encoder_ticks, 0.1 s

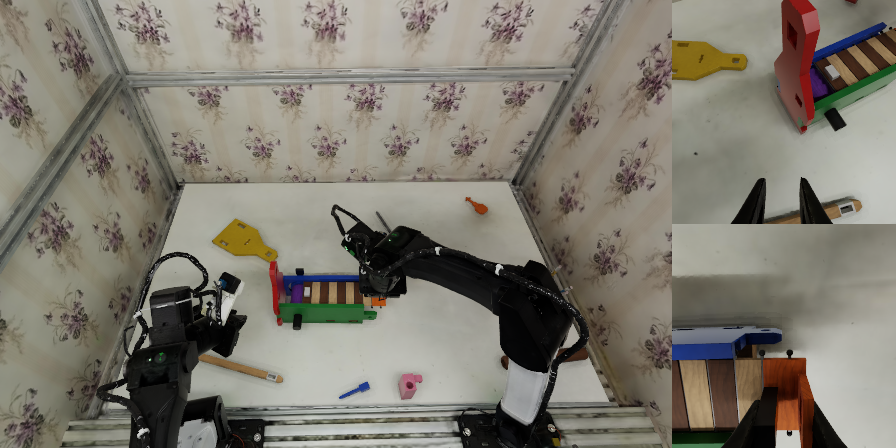R joints 44 107 85 -59 10 46, 291 -55 98, 24 -2 -97, -4 -100 2, 33. L joints 9 33 34 -49 26 27, 200 260 154, 65 -34 -68, -47 -88 0, 25. Camera -149 59 875, 64 -2 -77, -2 -100 0
2548,3269,3012,1375,2162,2575,33,2145,2428,2432,1485,2341,2354,25

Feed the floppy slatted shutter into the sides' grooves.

2551,3271,3013,1382,2164,2579,20,2145,2428,2432,1485,2341,2354,25
